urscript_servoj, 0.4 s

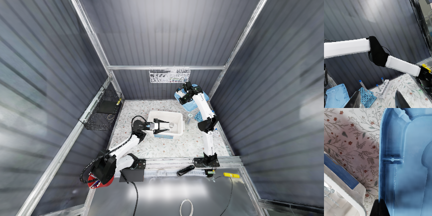R joints 19 130 151 -85 -7 -13, 469 -121 259, 36 26 -90, 56 -83 -1, 1. L joints -31 66 34 56 64 6, 168 27 358, -13 -97 19, -89 3 -46, 42. Camera -121 68 902, 63 -1 -77, -2 -100 0
servoj([0.3371, 2.2621, 2.6303, -1.4912, -0.1193, -0.2197]) # right
rq_move(252) # right
servoj([-0.5452, 1.1539, 0.5931, 0.9813, 1.1207, 0.1056]) # left
rq_move(140) # left

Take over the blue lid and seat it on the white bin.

servoj([0.2760, 2.0644, 2.5540, -1.5528, -0.3184, -0.2027]) # right
rq_move(255) # right
servoj([-0.5722, 1.1764, 0.5512, 1.2875, 1.0863, -0.0567]) # left
